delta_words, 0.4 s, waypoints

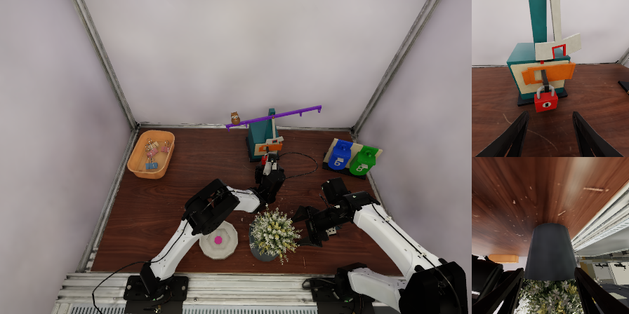R 217 780 299, -64 77 -6, 8 -2 -100, 71. L 158 818 602, 14 24 96, 99 -1 -14, 64. Camera 894, 2 79 62, 100 -2 0

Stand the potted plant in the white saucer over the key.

R open 1 L left 66 up 39 near 22 tipnear 23 tipright 13 open 1
